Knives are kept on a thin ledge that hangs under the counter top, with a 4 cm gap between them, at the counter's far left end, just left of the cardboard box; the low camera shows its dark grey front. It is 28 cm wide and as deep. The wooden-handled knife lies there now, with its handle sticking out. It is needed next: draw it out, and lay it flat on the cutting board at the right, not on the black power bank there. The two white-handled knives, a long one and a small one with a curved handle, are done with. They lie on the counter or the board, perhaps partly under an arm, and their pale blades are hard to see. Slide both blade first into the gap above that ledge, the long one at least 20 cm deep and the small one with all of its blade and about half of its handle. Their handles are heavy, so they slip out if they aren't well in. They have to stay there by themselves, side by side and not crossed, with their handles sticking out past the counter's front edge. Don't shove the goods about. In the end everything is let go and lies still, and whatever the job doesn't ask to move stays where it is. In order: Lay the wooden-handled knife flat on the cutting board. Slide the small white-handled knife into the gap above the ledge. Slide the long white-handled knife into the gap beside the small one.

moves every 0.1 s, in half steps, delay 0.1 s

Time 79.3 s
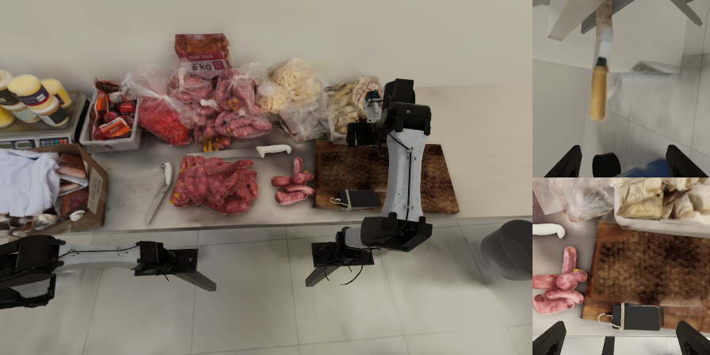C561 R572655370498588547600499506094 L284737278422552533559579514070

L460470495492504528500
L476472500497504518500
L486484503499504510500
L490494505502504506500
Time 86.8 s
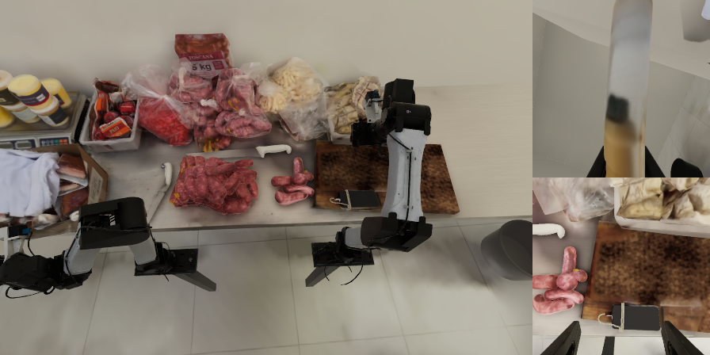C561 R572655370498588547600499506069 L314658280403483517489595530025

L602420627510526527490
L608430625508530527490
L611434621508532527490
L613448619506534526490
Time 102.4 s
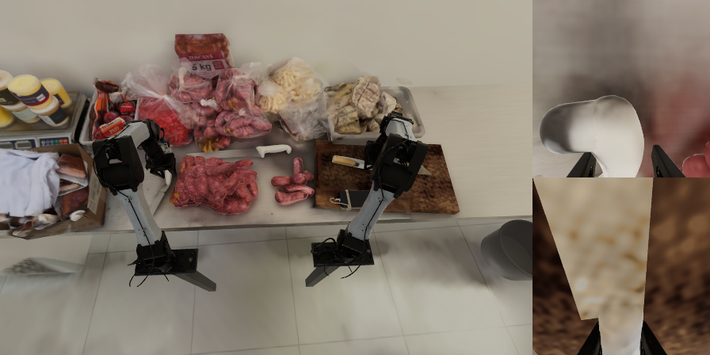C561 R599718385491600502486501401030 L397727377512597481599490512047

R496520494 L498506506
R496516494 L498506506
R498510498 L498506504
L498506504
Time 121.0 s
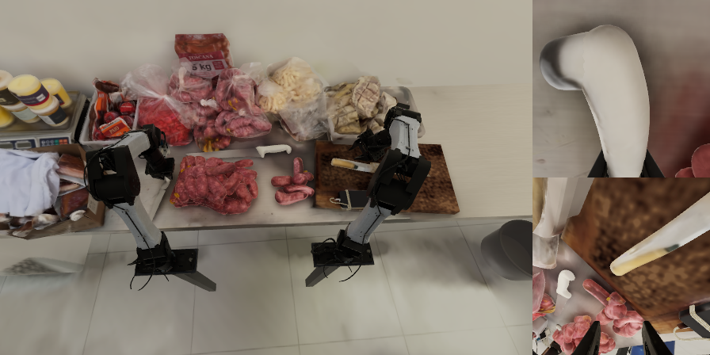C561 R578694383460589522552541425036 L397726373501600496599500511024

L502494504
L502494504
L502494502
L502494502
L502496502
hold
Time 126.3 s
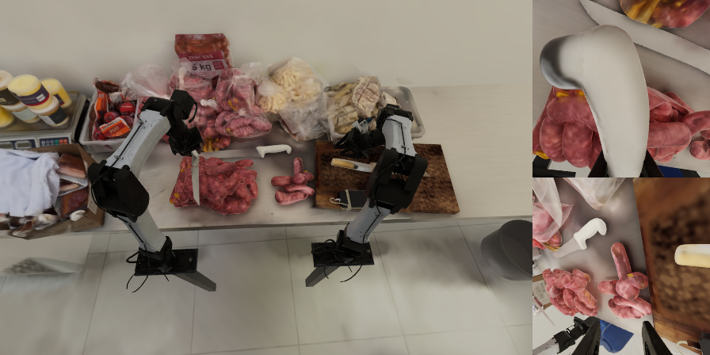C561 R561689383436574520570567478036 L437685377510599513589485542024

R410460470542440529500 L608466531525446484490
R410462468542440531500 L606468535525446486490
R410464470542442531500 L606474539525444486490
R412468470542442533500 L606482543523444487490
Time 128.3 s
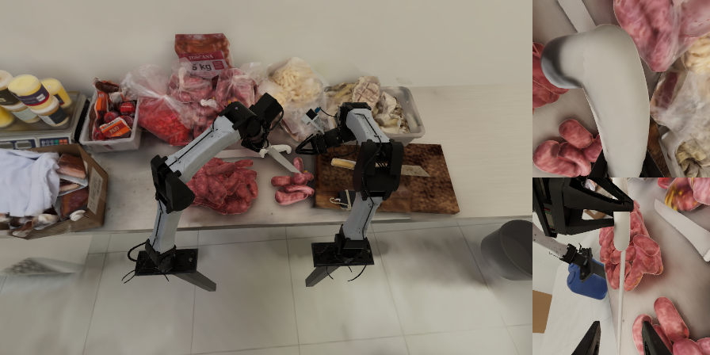C561 R524677374409539487517565574036 L492676387508587549540452578024

L502502504
L502504502
L504502502
hold
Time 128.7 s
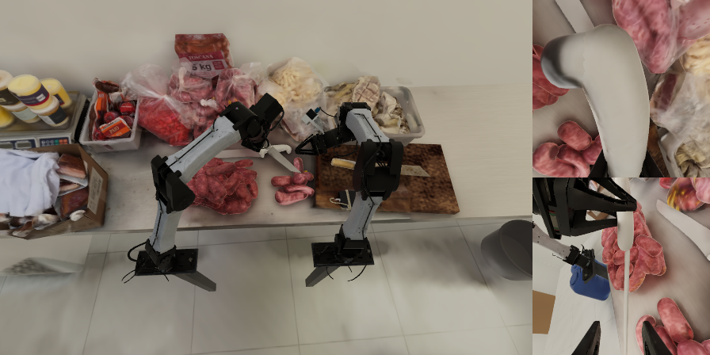C561 R523677374409538486517567573036 L492676388507586550539452578024

hold
hold
R486512499
R474522498
R454534497
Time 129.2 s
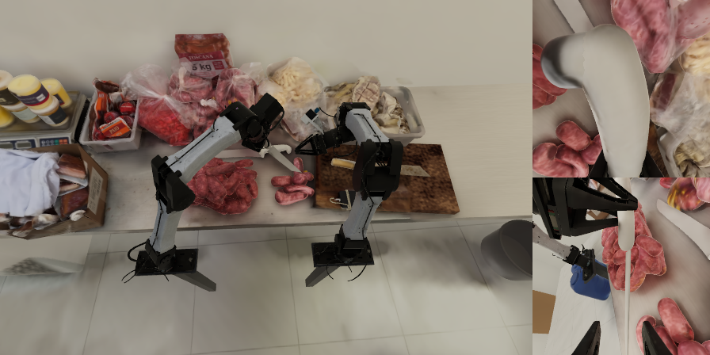C561 R522677373409538485517567572036 L492676388508586550539451578024

R444534500504502496500
R444522504508504499500
R449508509514506499500
R463498516516508501500
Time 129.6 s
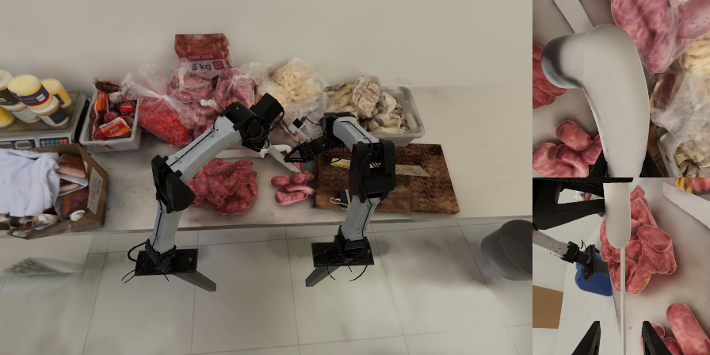C561 R513685370410539481516571569036 L492676388508586550539451578024

R473494516514506503500
R485490517514506503500
R493486514512504503500
R499484510512504503500
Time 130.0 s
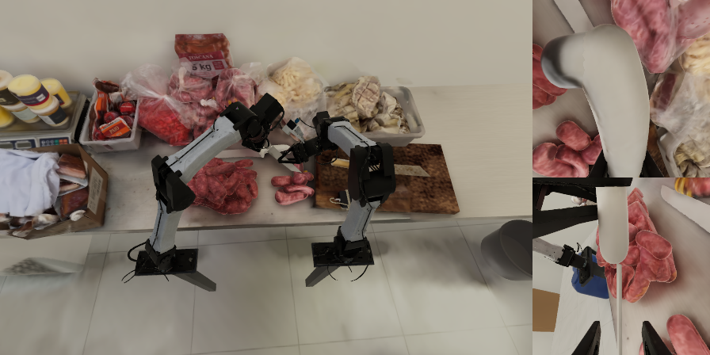C561 R509687371410540483518570569036 L492676388508586550539451578024

R499482508512502503500
R500482506512502503500
R500482506512502503500
R500484504510502501500
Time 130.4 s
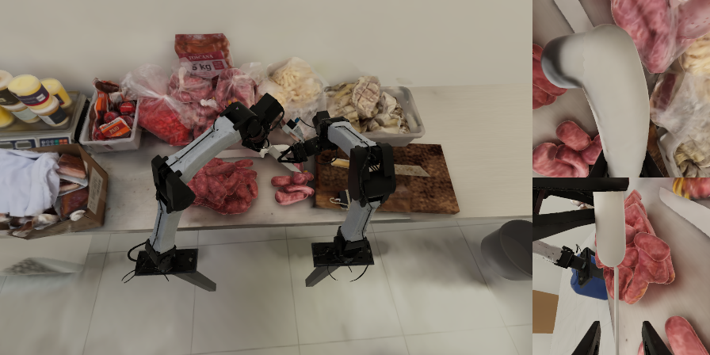C561 R509687372410540484518569570036 L492676388508586550539451578024

R500490502506502500500
hold
R502504500
R502504500
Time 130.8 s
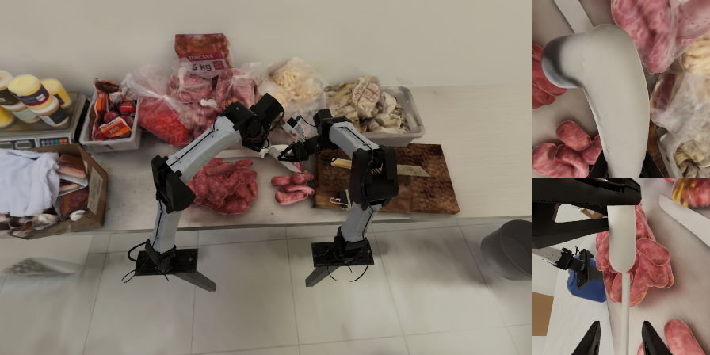C561 R509684372409540486518567572036 L492676388508586550539451578024

hold
hold
R502504502500500500464
R502506504500500500464
R502506504500500500486
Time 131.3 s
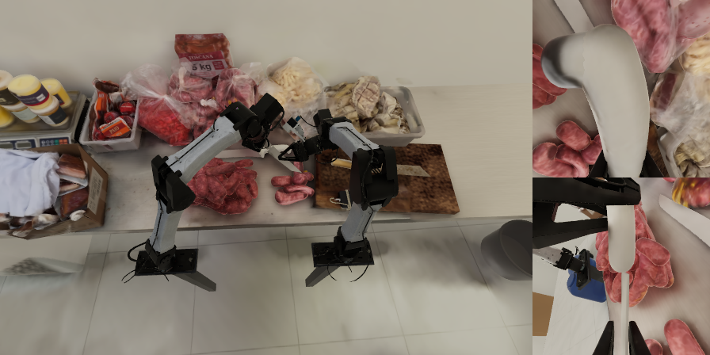C561 R509685372409540486519567572008 L492676388508586550539451578022

L498500502500500500479
L498500502500500500479
L498500502500500500479
hold
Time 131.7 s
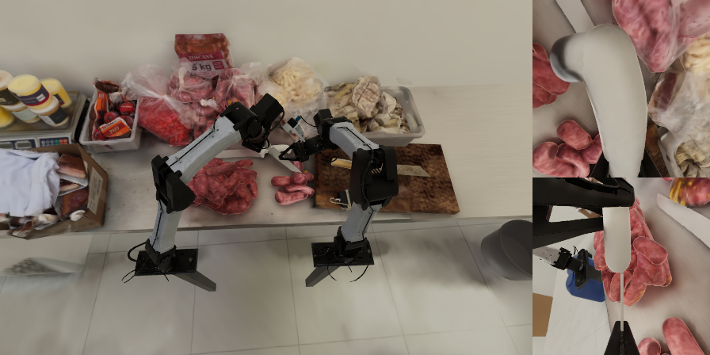C561 R509685372410541487519567572002 L492677387508586550539452578021

hold
hold
hold
hold
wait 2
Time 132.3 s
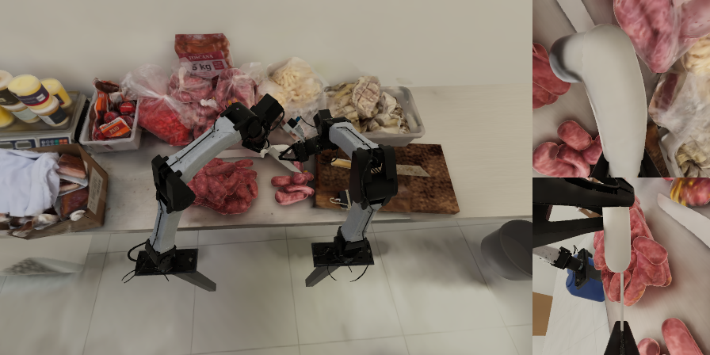C561 R509686372409540486518566572002 L492677387507587549539452578021

hold
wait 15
L502498500500500500537
L502498500500500500537
L500498500500500500529
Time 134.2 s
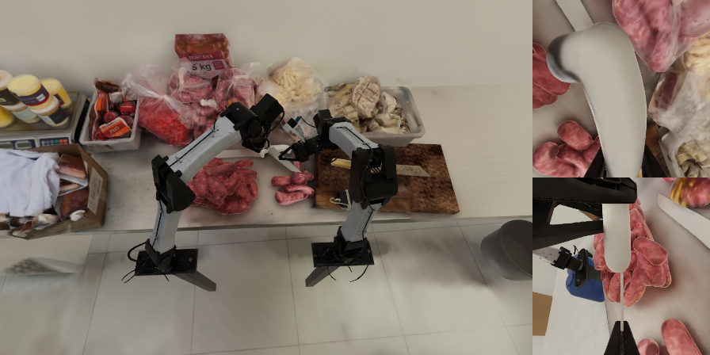C561 R509685372409539486518566573002 L492677387508586550540452578042

L496502498
L494506498
L494506498
L494506498
L493492490
L491478481
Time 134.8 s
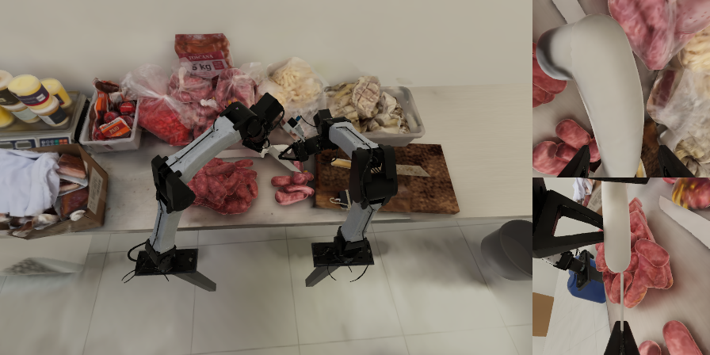C561 R509685372409539486517567572002 L493676388509586550540451577057

L488454469502500500500
L485438459504502500500
L469446458517518491500
L450442465529532482500
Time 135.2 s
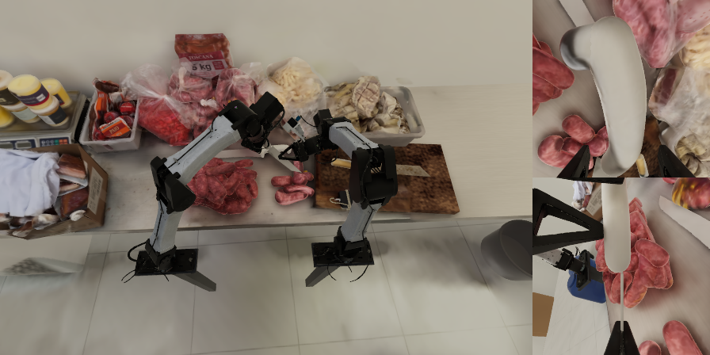C561 R509685372409539486517567572002 L492674384509587549542452577057

L439444476542544471500
L458434501553552459500
L475446518557556457500
L487458519557560459500
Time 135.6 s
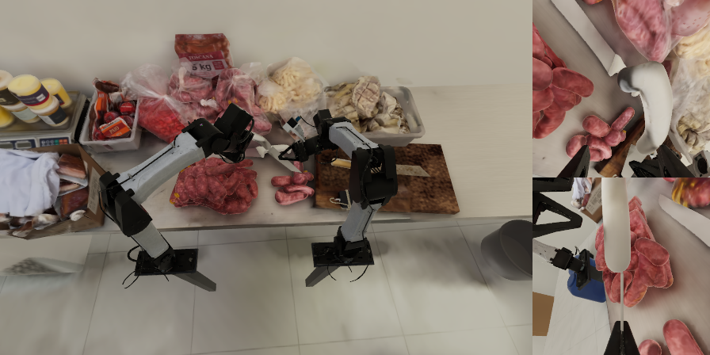C561 R509685372409539486518567572002 L479671377526579556549440563057

L493460518557564461500
L493454514559566460500
L497448512563568460500
L501448510563568460500
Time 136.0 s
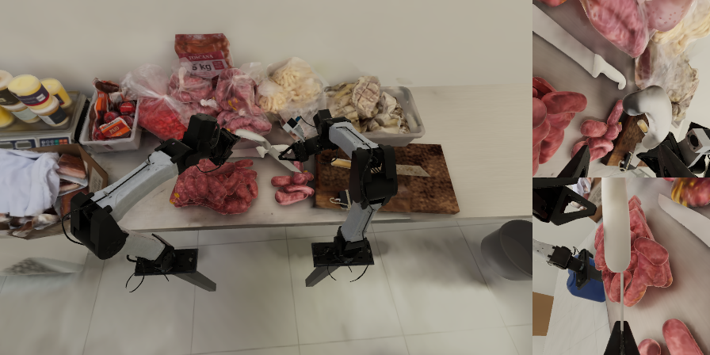C561 R509685372409540486518567572002 L471674379551563559550423539057

L509450513565570460500
L511452513567570460500
L513456515567572462500
L515468513566572464500
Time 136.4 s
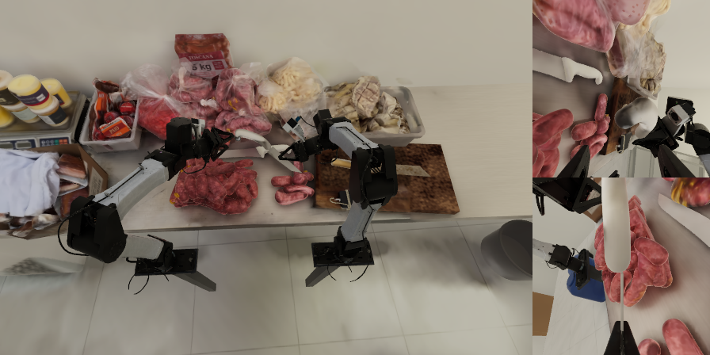C561 R509685372409540486518567572002 L467674383574539554541409510057

L511472511566570464500
L508472503566570464500
L504468498566566466500
L501464492566562468500
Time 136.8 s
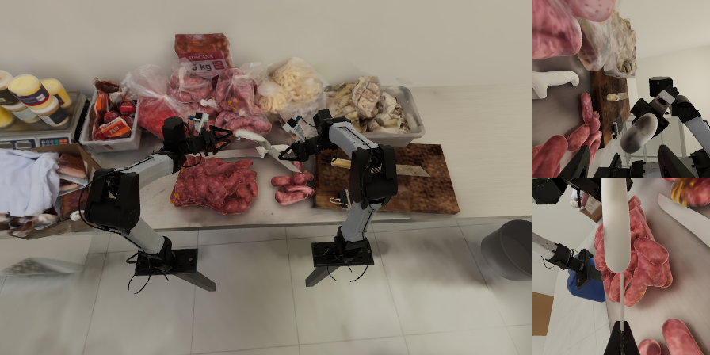C561 R509685372409540486518567572002 L467677390592516537523404483057

L499456486560552474500
L497446484555542479500
L498442476545530487500
L500450476535520492500
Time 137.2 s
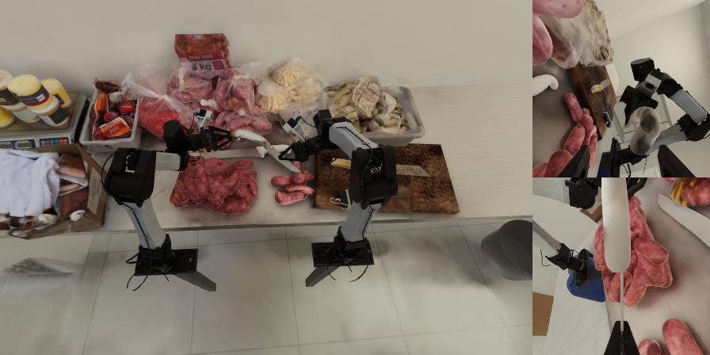C561 R509685372409540486518567572002 L466678392598498518504407464057

L497462478524512498500
L497476484518506499500
L497484490512504499500
L497486492512502499500
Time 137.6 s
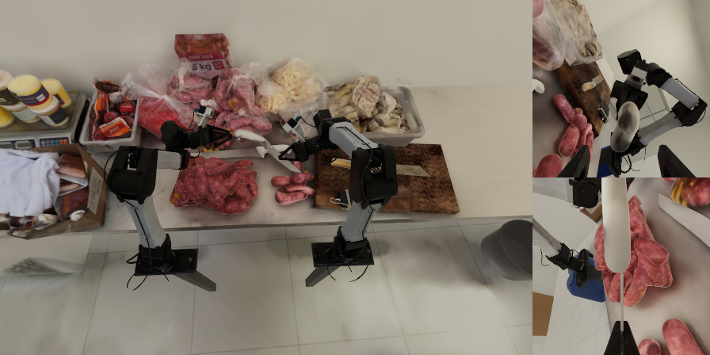C561 R509685372409540486518567572002 L467674390599494511500410456057

L496488494510502499500
L496494498506500500500
hold
hold
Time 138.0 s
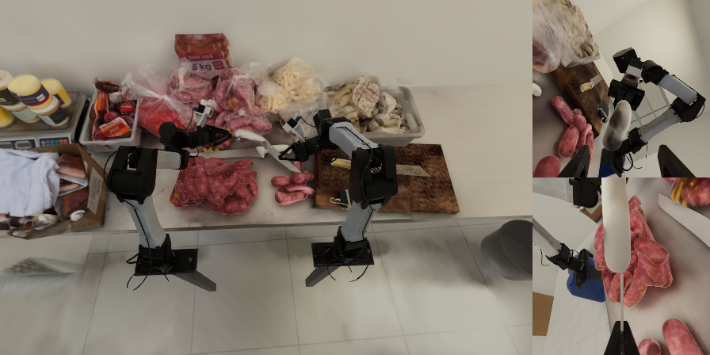C561 R509685372409540486518567572002 L466673389599493510499412453057

hold
hold
L522500503
L544500507
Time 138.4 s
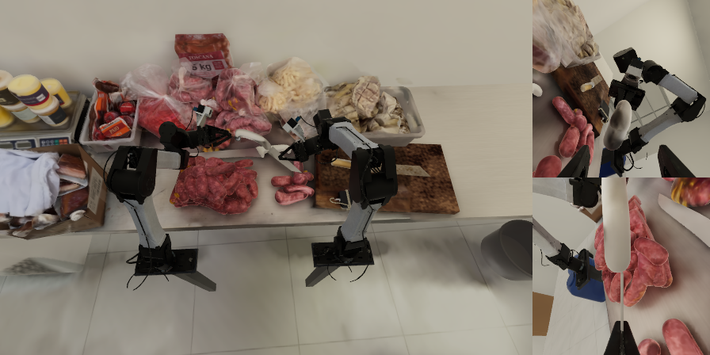C561 R509685372409540486518567572002 L466673389599494510499412452057

L561496510
L575494511
L561496512
L545500515
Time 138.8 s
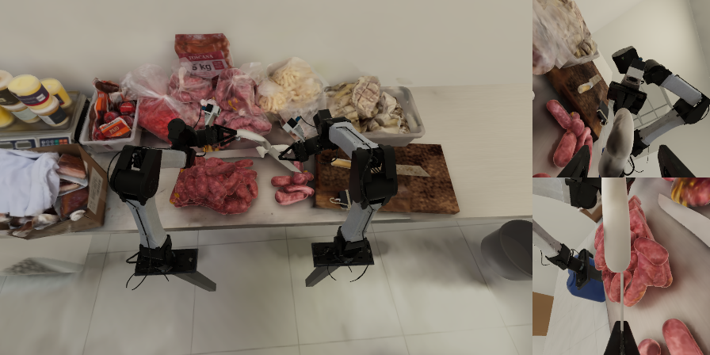C561 R509685372409540486518567572002 L474672389599494508498412452057

L523504513498494500500
L513506513498494500500
L509506509
L510504507
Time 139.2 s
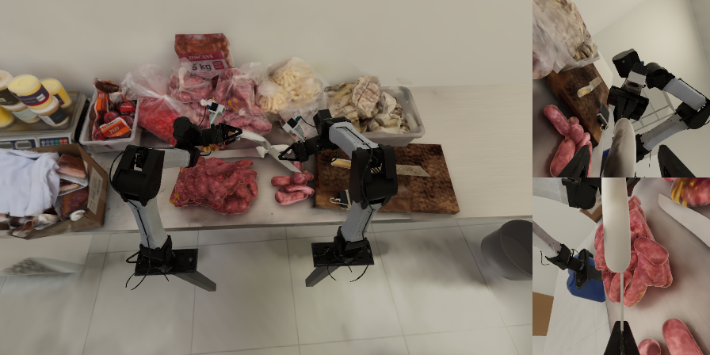C561 R509685372409540486518567572002 L478672391599494510499413452057

L510504505
L510504505
L508504503
L506504502
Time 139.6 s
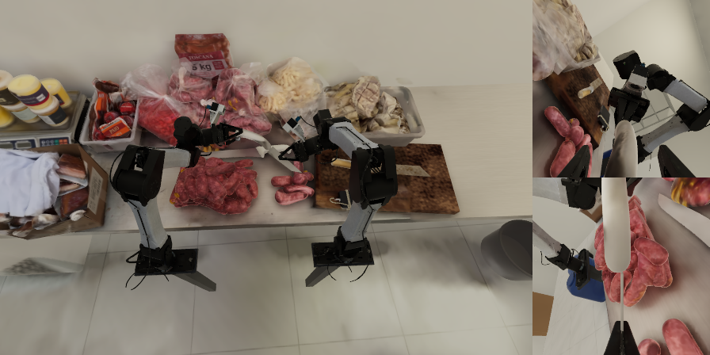C561 R509685372409540486518567572002 L478672391599494510500413452057

L502506502
L502504502
hold
hold
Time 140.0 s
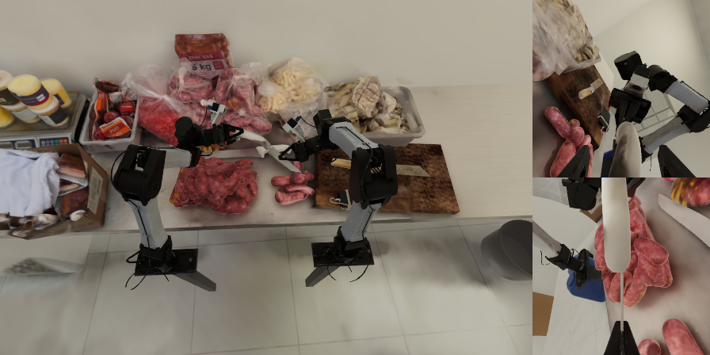C561 R509685372409540486518567572002 L479673391599494511500412452057

hold
hold
L500500498500500500460
L500500498500500500460
L500500498500500500461
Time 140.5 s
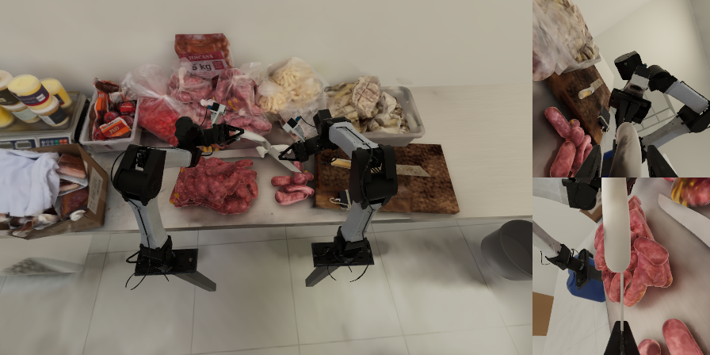C561 R509685372409539486518567572002 L479673392599494511500412452035

L500500498500502500470
L500500498500502500470
L500500498500502500470
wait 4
R500502500500500498529
R500502500500500498529
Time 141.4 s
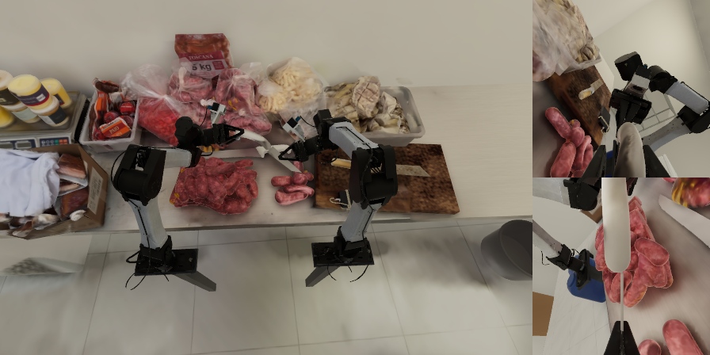C561 R509685372409539486518567572006 L479673392599494511500412452030

R500502500500500498519
L498494500
L498494500
L498494500
L500494500
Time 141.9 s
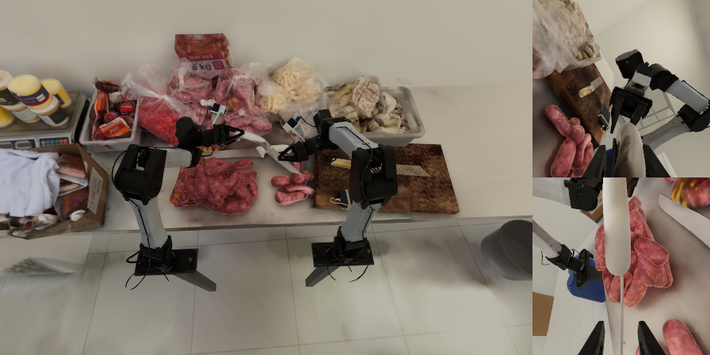C561 R509685372409539486518567572029 L479674391599494510500412453030

L498494500
L500494500
L498494500
L498494500
L500494500
L500496500
L500496500
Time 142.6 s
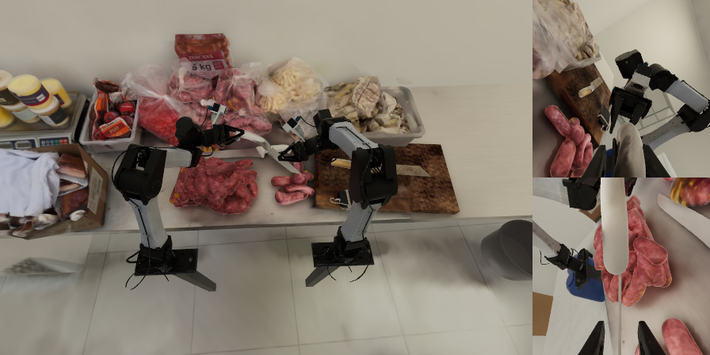C561 R509685372409540486518567572029 L479673391599494510500412453030

L500496500
L500496500
L500496500
L500496500
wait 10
R520490503500500500524 L482498497
R538482506500500500524 L464500496
R550480509504496492512 L421492485496488498490
R558490508505492484500 L381490476490476497490
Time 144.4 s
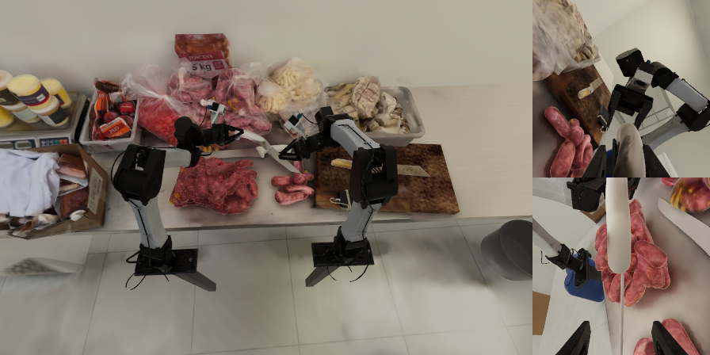C561 R511682374409540487518564575053 L477672391599493511500412452030

R534510500512484469500 L354486465486464497490
R514524495517476455500 L352478463484458495490
R500532496523474445500 L356478459482456493490
R492536501526472442500 L358486461480454493490
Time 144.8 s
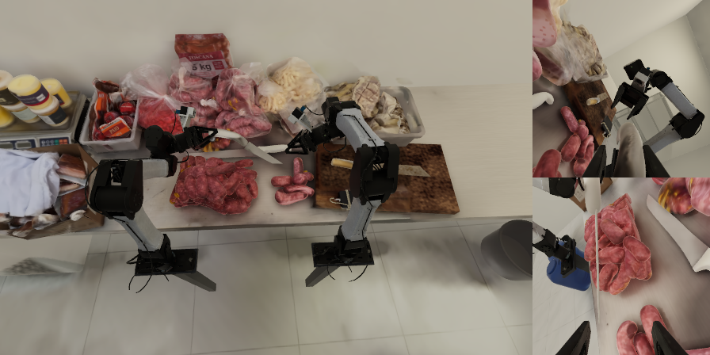C561 R515679377416554488521551583053 L454666387594492532508411455030

R494542508528474438500 L356494463477450491490
R497546516528476436500 L356500465473450488490
R501550522528476436500 L358506461471448484490
R502550526530478434500 L360510459471448480490
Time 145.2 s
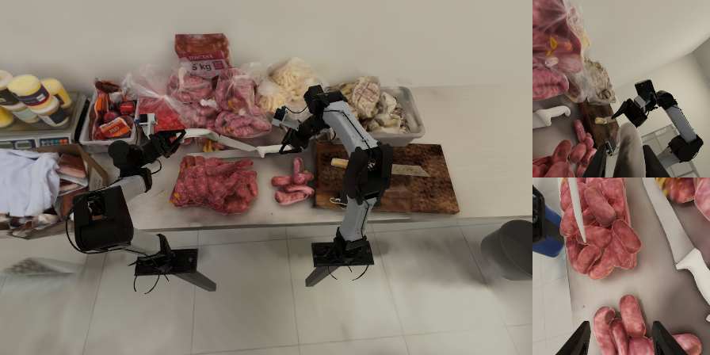C561 R510680379436576490519528594053 L429659380581490557517410460030

R504554532530478434500 L363514451471446476490
R506554538532478434500 L363512449474446474490
R507558551530480438500 L363512443474444472490
R510564557528482440500 L364514439476444470490
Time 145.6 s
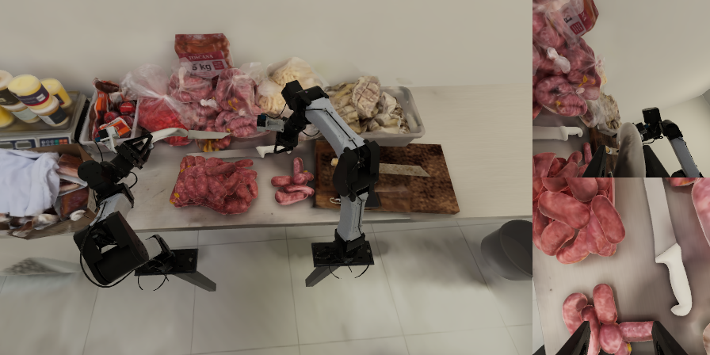C561 R506684383460592500511505599053 L406654371558489581523407471030

R514566561521486445500 L368518434476444466490
R514566563519488451500 L370522430478446465490
R514566561517490457500 L375524424482446461490
R514566559514490461500 L377526420485446459490
